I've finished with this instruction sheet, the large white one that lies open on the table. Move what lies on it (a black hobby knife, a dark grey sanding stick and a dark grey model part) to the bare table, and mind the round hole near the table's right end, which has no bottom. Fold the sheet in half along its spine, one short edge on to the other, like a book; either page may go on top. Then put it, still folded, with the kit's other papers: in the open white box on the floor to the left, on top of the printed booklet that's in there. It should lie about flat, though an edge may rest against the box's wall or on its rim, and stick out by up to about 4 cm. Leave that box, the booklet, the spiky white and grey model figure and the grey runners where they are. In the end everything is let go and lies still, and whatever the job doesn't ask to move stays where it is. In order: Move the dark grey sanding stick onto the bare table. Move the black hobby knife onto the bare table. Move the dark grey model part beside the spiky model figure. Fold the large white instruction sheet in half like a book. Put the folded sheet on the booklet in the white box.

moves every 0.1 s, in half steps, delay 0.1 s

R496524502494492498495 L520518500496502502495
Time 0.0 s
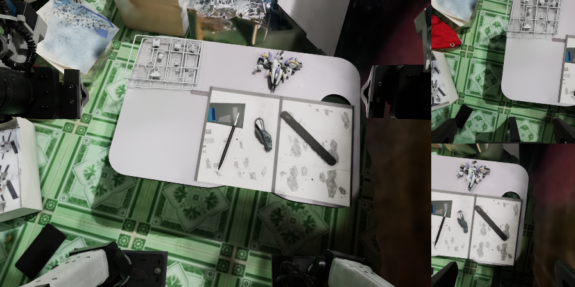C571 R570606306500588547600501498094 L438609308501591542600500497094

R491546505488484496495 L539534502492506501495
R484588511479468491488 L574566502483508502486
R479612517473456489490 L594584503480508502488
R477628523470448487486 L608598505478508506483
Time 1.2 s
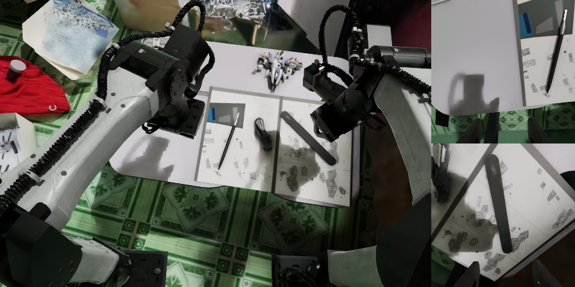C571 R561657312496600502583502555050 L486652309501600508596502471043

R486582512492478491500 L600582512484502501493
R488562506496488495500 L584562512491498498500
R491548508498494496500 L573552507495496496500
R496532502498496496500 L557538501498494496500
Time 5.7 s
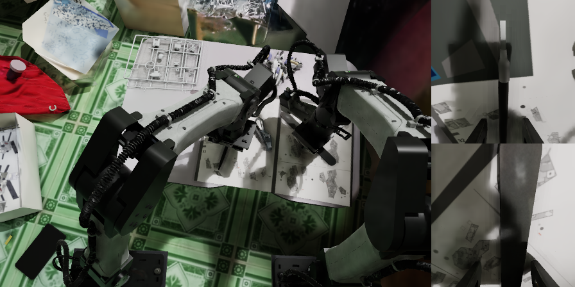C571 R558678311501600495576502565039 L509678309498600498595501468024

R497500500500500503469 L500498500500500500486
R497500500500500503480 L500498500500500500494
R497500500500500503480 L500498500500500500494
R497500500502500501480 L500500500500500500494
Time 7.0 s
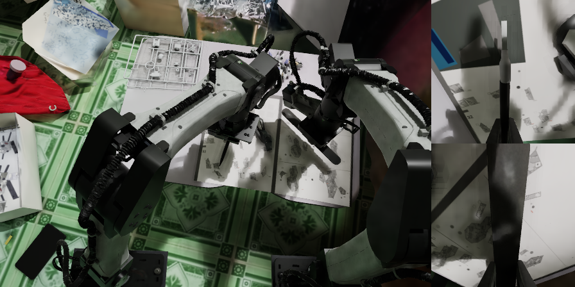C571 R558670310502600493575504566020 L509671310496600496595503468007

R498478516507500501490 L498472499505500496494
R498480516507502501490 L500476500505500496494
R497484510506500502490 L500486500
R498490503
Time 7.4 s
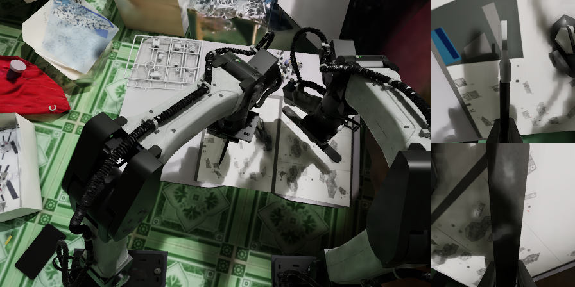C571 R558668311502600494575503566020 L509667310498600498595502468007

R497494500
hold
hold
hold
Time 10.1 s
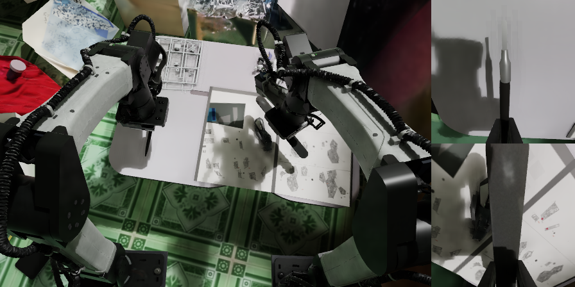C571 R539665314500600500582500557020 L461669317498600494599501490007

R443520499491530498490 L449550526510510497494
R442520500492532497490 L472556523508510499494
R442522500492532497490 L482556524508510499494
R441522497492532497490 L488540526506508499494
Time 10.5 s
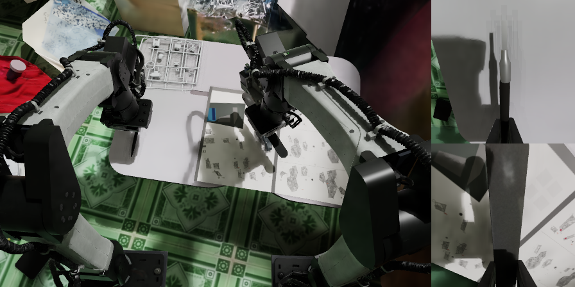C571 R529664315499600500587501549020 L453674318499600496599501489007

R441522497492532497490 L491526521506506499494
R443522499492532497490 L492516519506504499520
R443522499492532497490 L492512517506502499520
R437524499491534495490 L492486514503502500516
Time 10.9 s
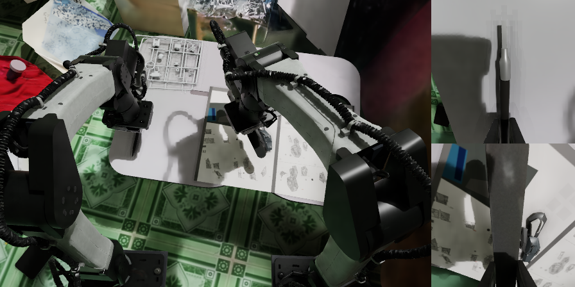C571 R518664315499600500592501540020 L453677319499600498599501488017

R433524498492534494490 L491460511
R428526497492534494490 L470420502506502499500
R430526496492536494490 L451384495511504499500
R417526499492540494490 L408384474521504496508
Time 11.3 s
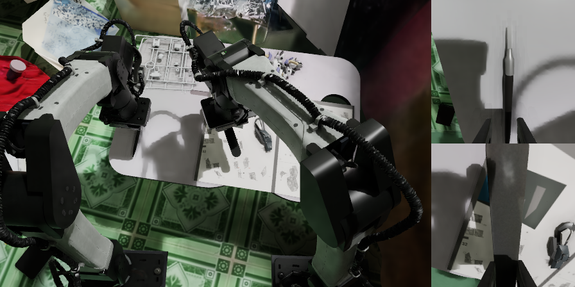C571 R505664316498600501596502530020 L451673320499600498599501488025

R403526501492546494490 L381394463529506495508
R385528501492550494490 L379422457529508495509
R378532497492554491490 L393448452524512496506
R395542494490552490490 L421464464519518495506
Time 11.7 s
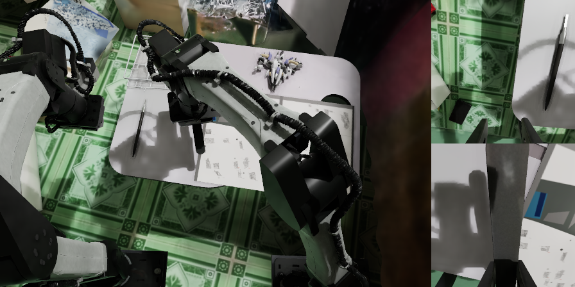C571 R486663319496600502599504514020 L430658315499599513600502493034

R415554492489550489490 L437468474521518493500
R455576490488540486490 L458470485519518495500
R477592490488530486490 L472472491518516496500
R499594489488520486490 L490478500515514497500
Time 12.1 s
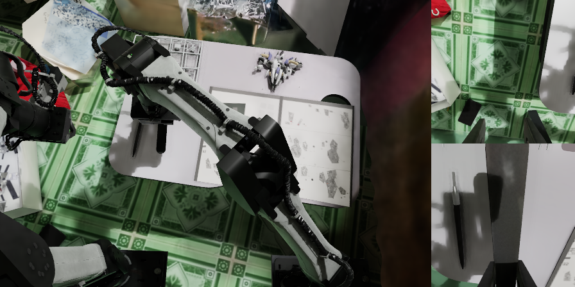C571 R469667320495600502600505497020 L418655309501598519600501490037

R499586494491514488490 L500482503512510497500
R501566498496510492490 L505484506510508497500
R500554500498508493490 L505484506508506499500
R500550500498506493490 L502484507508504499500
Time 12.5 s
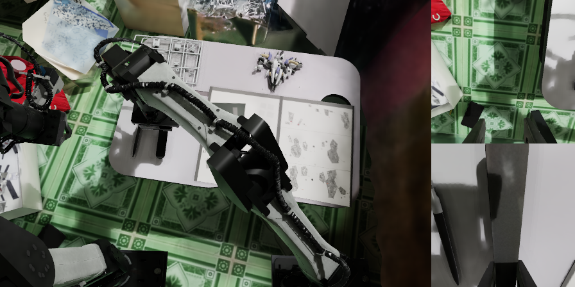C571 R469673319498600499600502492020 L417655309503598520599500487037

R501548498498506493490 L502484507508504499500
R501548498498506493490 L502484507508502499500
R501548498498506493490 L501488506507502501500
R502544497498504493490 L499492504
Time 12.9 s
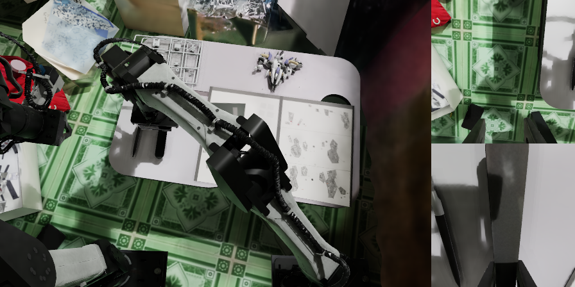C571 R468674319498600500600502491020 L418653309504597523599500485037

R505534496498504493490 L498498503
R504516501
R502500504
R502500504
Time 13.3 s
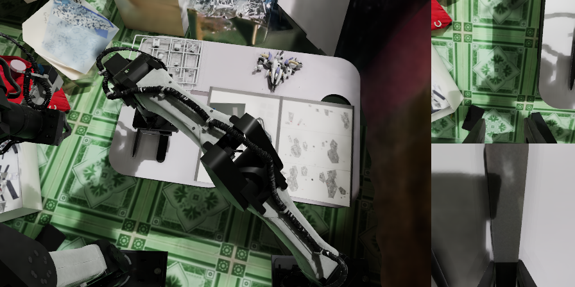C571 R469679318500600497599500490020 L418653309504597524599500485037

R502500504
R502500504501500498520
R502500504501500498520
R502498504501498498517
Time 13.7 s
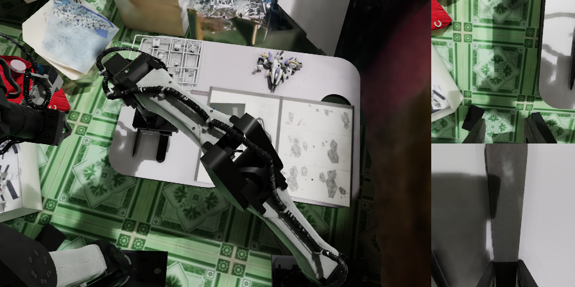C571 R469679318500600498599499489030 L418653309504597524599500485037

hold
hold
hold
R502474501
R502448501
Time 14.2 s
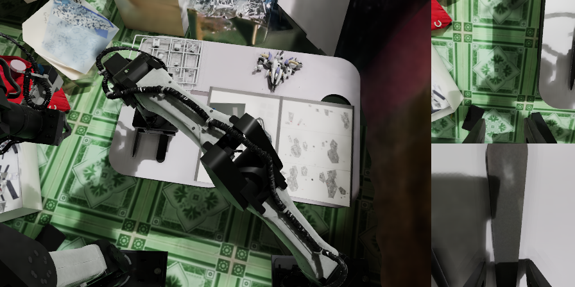C571 R468679318500600498599500489039 L418653309504597524599500485037

R531416496503492500500
R565390488504486498500
R620406479510472497507
R651406486518460504507
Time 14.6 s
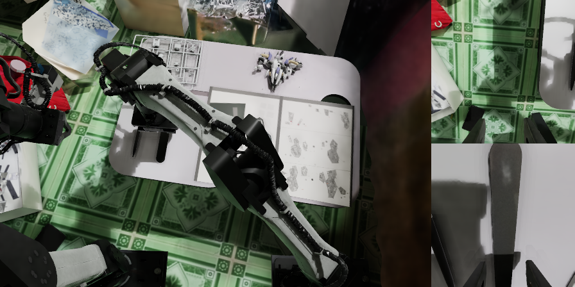C571 R471675317502600498600498493040 L418653309504597524599500485037

R666418502529454512509
R653432525536450518506
R642450527539444518508
R636458525540440516505
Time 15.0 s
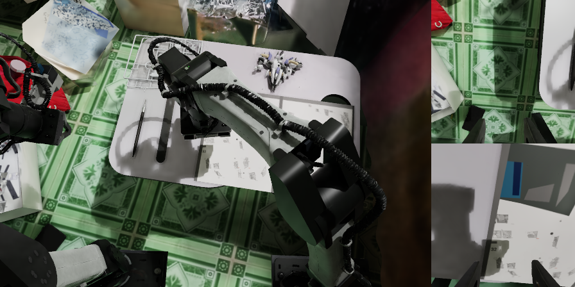C571 R500667312503600502599497510051 L418653309504597524599500485037

R625470522537444514505
R614476523536450513500
R584494522529462512500
R562508518521470512500
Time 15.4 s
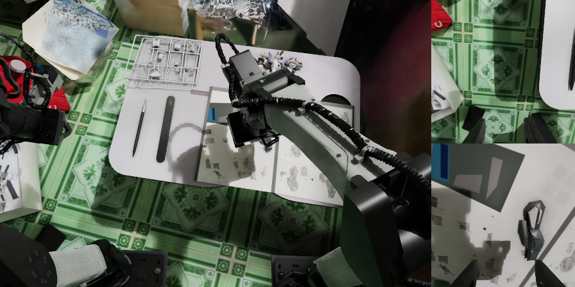C571 R523667312499599511596498529056 L418653309504597524599500485037

R535510514519478512500
R519504512517484514500
R503488512517488514500
R493474515516490515500
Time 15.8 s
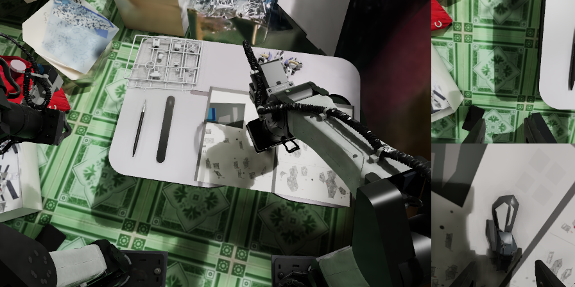C571 R532673312499599513593496536056 L418653309504597524599500485037

R489468514516492515500
R490468510513494515500
R492468507512496514500
R492470504510496513500
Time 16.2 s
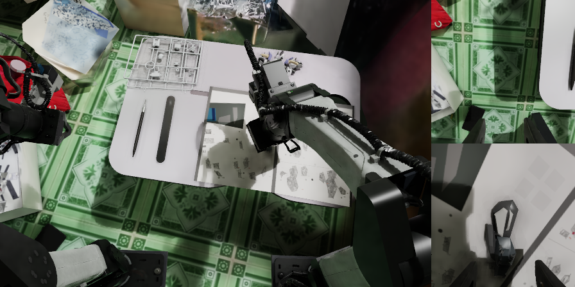C571 R532673313497599515593497538056 L418653309504597524599500485037

R492474504510496510500
R493484502507496508500
R497494500
hold
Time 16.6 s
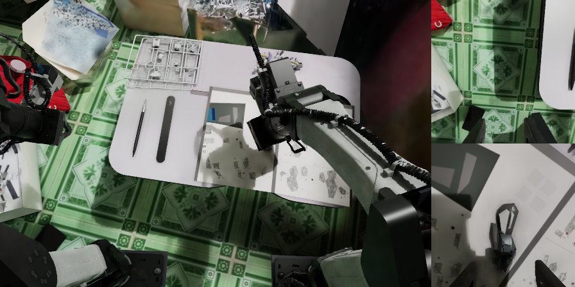C571 R531670314492598519592500539056 L418653309504597524599500485037

hold
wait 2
R500506500500502500500
R498512499500504500500
R498518499
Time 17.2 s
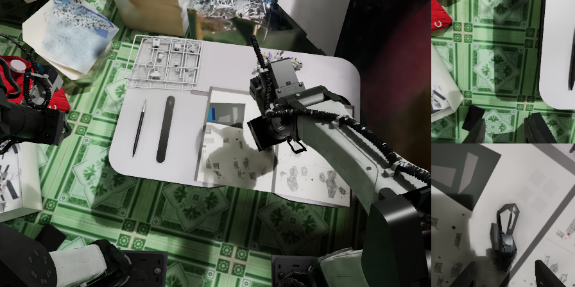C571 R531670314491598519592500540056 L418653309504597524599500485038

R497516500500506500500
R496516502501506498500
R496518502500508500500
R496524502498510499500
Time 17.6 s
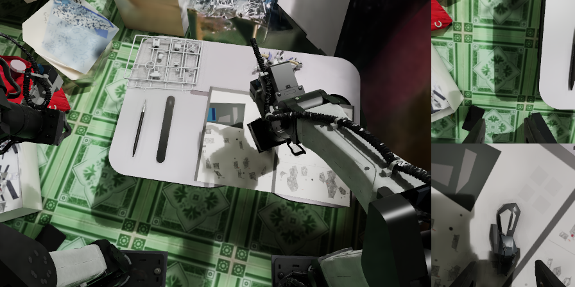C571 R531672313491598520592500539056 L418653309504597524599500485038

R497522500498510499500
R497526500497508498500
R500530500497508498500
R500530500495506496500
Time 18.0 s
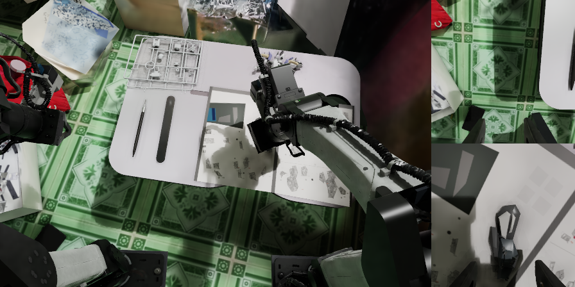C571 R531673314491597522593501538056 L418653309504597524599500485038

R501534498495506496500
R500536497495506496500
R501540496494506495500
R500542497494506495500
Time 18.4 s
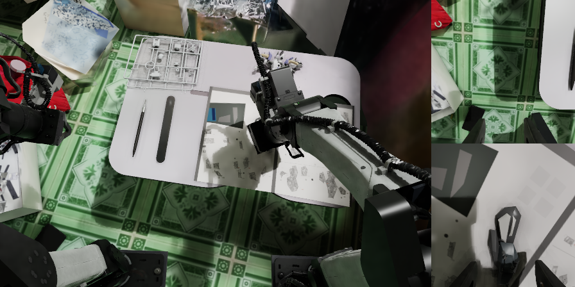C571 R531675314490597522593501537056 L418653309504597524599500485038

R501540498495506496500
R500540497495506496500
R500540497495504496500
R500540500495504496500
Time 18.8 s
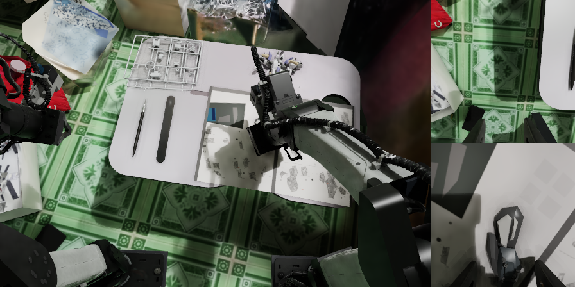C571 R531678314490597522593501537056 L418653309504597524599500485038

R500540497495504496500
R500500500500500500500
hold
hold
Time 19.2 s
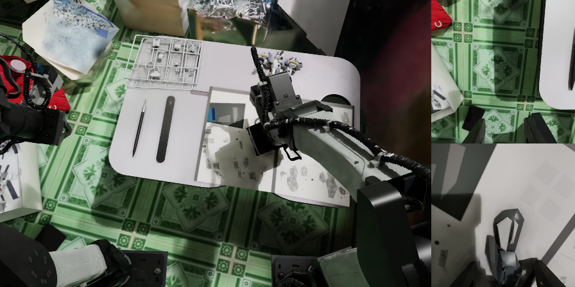C571 R531678314490597523593501537056 L418653309504597524599500485038

R497502498
R497502498
hold
R498502499500500500460
R498502499500500500460
R498502499500500500460
R500502500500500500470
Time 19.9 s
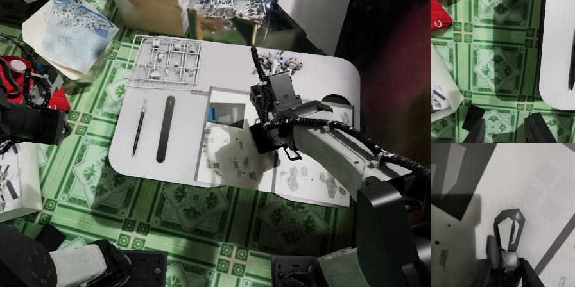C571 R531678314490597523593501537030 L418653309503597524599500485038

R500502500500500500470
R500502500500500500470
R500486500
R500472500
R500442500
R500412500
R499420504
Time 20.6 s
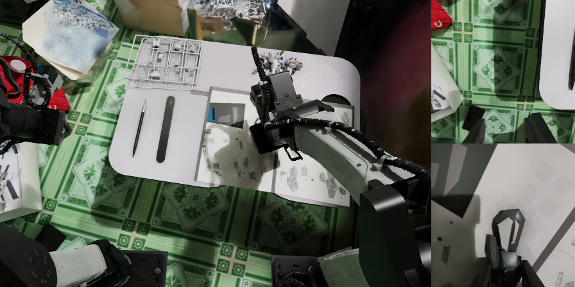C571 R531675314490597522593501537030 L418653309503597524599500485038

R499446502
R502478491
R503492490492500497490
R501490496
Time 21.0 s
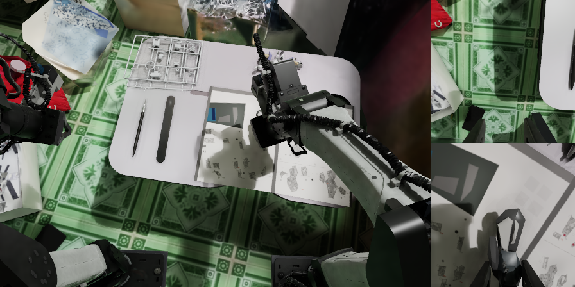C571 R531668314490596524593501537030 L418653309503597524599500485038

R500488500
R500488503
R500492503
hold
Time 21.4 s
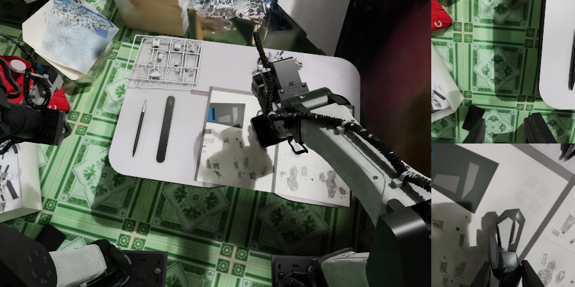C571 R531667314490597523593501537030 L418653309503597524599500485038

hold
hold
hold
hold
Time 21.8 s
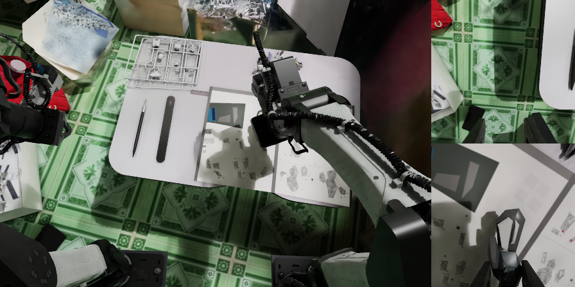C571 R531667314490597523593501537030 L418653309503597524599500485038

R516500522500516500490
R534500541500532500490
R555502563497550500490
R575512573496566499490
R583516575494574498490
